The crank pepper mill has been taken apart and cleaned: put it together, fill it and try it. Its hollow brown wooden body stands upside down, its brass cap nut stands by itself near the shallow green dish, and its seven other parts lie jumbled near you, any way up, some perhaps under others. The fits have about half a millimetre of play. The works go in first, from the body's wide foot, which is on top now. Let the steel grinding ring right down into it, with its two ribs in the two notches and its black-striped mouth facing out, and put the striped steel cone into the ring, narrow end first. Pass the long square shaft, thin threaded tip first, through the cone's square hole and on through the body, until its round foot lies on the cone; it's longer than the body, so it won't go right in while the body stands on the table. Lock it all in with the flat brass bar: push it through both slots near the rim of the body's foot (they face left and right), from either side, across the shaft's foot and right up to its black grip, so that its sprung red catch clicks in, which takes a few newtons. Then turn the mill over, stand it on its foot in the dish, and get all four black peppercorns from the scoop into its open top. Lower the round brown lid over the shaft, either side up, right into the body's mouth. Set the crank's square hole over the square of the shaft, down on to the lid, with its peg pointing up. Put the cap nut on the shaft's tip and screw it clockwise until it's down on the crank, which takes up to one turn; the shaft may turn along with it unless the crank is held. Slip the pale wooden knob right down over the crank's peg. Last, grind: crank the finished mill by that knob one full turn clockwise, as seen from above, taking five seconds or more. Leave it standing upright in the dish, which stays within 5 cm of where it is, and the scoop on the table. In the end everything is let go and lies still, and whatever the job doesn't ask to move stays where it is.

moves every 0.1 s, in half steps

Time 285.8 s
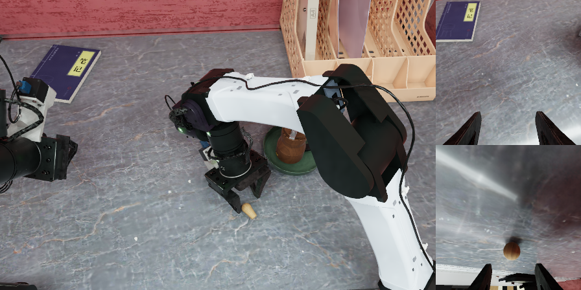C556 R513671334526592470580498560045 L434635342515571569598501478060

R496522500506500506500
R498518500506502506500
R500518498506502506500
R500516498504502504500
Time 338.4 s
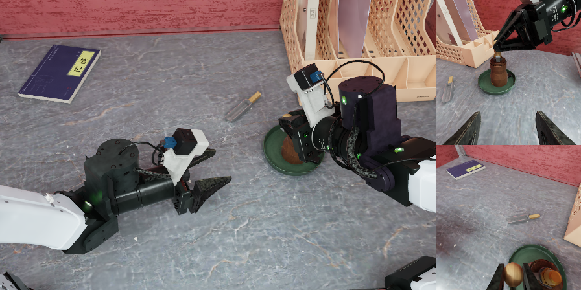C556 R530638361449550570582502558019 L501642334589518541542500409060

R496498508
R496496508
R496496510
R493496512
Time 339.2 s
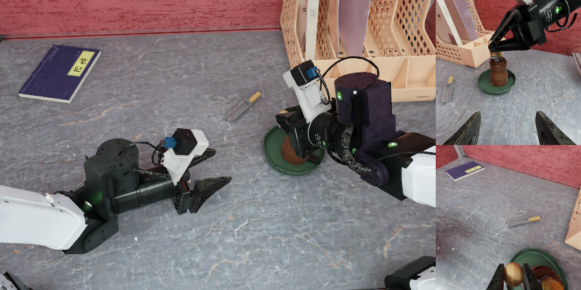C556 R529638363449549570582502558019 L501642334589518541542500409060

R495496520
R495496520
R495496518500502500490
R497494520
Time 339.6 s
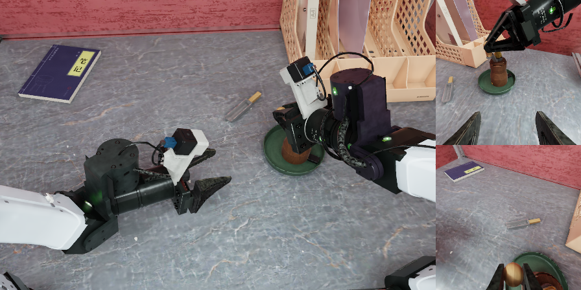C556 R528638365449550570582502558019 L501642334589518541542500409060

R499494520
R499494522500504500490
R501494524
R503494524
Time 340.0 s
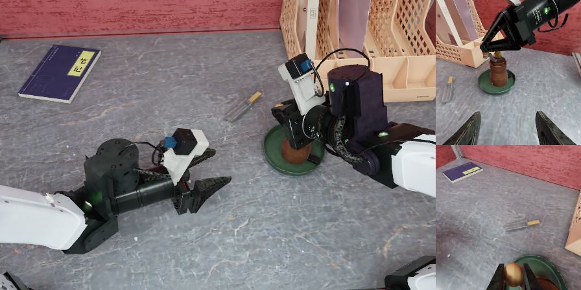C556 R528638368449550571582502557019 L501642334589518541542500409060

R503494524500504500490
R505494522
R505494522500504500490
R507494522500506500490
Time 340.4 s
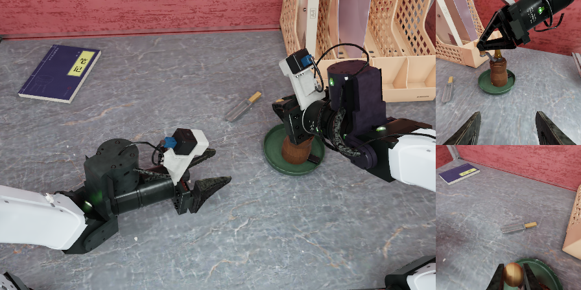C556 R528638370451549572583502556019 L501642334589518541542500409060

R507496522
R509496522
R509496522500506500490
R509496522498506500490
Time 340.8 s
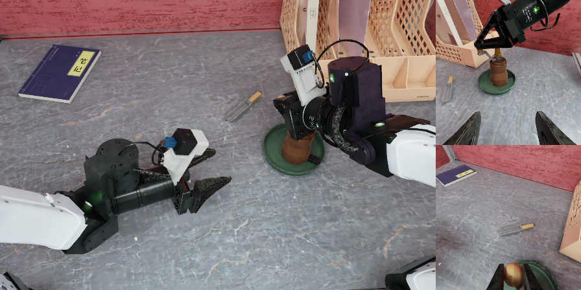C556 R529638372452549573584502554019 L501642334589518541542500409060

R511496521498506498490
R513496523498506498490
R513496521498506500490
R515496519500508500490
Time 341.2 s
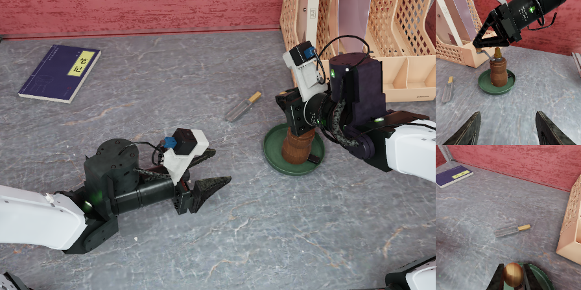C556 R530638375453549573585502553019 L501642334589518541542500409060

R515498519500508500490
R515498519500508500490
R517500521498508500490
R519500519498508498490
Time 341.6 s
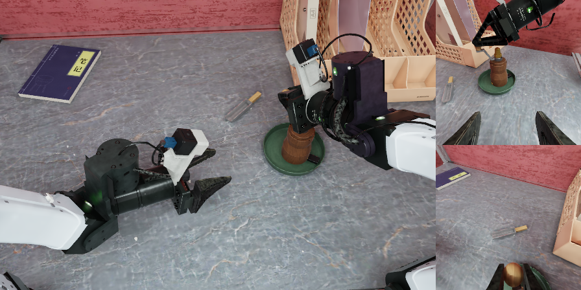C556 R532638376455549575586502551019 L501642334589518541542500409060

R521502519498508498490
R521502517498508498490
R521504515498508498490
R521504513498508498490
